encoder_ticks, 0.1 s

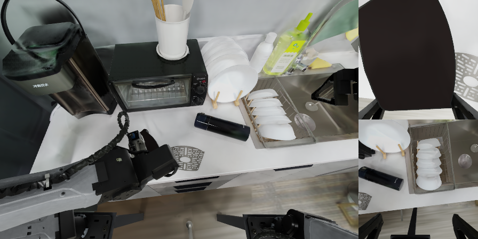R joints -13 76 99 -85 -6 -11, 272 -355 310, 47 0 -88, -1 -100 -1, 93. L joints -62 85 50 -45 -21 -80, 178 99 63, 39 1 -92, 32 -94 12, 86. Camera 54 -5 563, 52 1 -85, 1 -100 -1
1902,2918,3171,1086,1979,1924,93,1339,3010,2613,1536,1815,1132,86

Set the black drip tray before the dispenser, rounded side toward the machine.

1902,2918,3171,1086,1979,1924,93,1335,3007,2631,1507,1799,1127,83
